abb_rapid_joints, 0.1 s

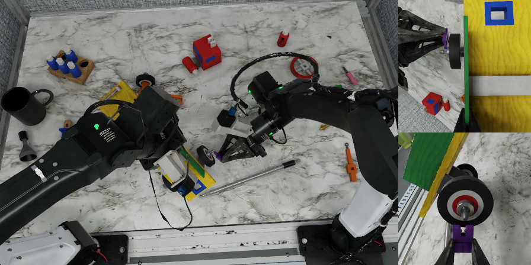R joints 26 107 59 -43 -62 -67, 204 -39 76, -41 78 -48, 89 23 -38, 20. L joints -47 74 60 -49 2 104, 207 73 165, 28 -37 -89, -41 79 -46, 4. Camera -24 27 790, 38 -1 -93, -5 -100 -1
T_ROB_R: MoveAbsJ [26.2,106.6,58.6,-43.1,-61.5,-66.6], vmax, fine, tool0;
T_ROB_R: g_MoveTo 19.7;
T_ROB_L: MoveAbsJ [-46.8,73.7,60.5,-49.1,2.4,104.1], vmax, fine, tool0;
T_ROB_L: g_MoveTo 3.6;

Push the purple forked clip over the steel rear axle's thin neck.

T_ROB_R: MoveAbsJ [25.9,107.1,59.2,-43.6,-62.9,-67.1], vmax, fine, tool0;
T_ROB_R: g_MoveTo 0.0;
T_ROB_L: g_MoveTo 0.0;
